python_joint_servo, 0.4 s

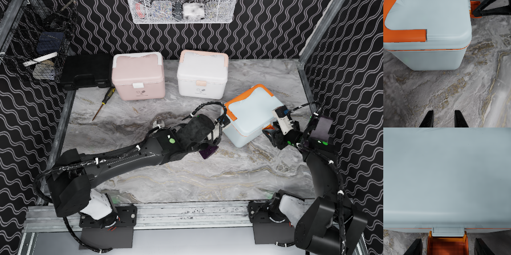R joints -21 61 34 -25 -40 -41, 286 -300 134, 67 43 -60, 55 -84 2, 53. L joints -60 91 66 -18 -2 0, 228 -84 172, 39 -62 -68, -86 -52 -1, 25. Camera -99 17 897, 46 -2 -89, -3 -100 1
right.servo_j([-0.370, 1.069, 0.601, -0.433, -0.696, -0.713])
right.gripper.move(0.053)
left.servo_j([-1.048, 1.582, 1.153, -0.314, -0.029, -0.002])
left.gripper.move(0.025)

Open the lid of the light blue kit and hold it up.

right.servo_j([-0.365, 1.073, 0.617, -0.455, -0.694, -0.698])
right.gripper.move(0.054)
left.servo_j([-1.049, 1.551, 1.159, -0.244, -0.041, -0.013])
left.gripper.move(0.024)
